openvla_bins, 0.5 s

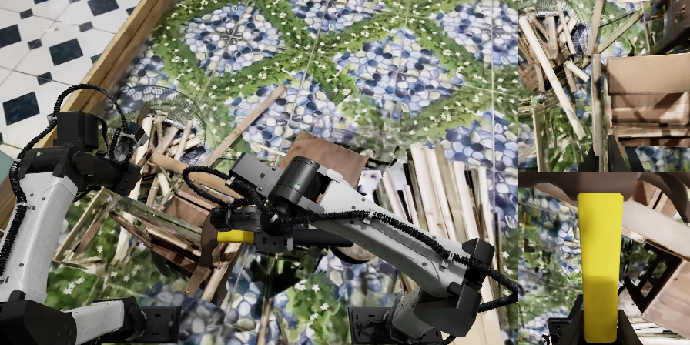R 13 129 642, -19 48 86, 4 -87 49, 30. L -287 8 741, 20 8 98, 89 39 -22, 7. Camera 1115, -1 -45 -89

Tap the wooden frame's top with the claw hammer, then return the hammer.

128 128 129 129 127 129 0 128 128 128 128 128 128 0
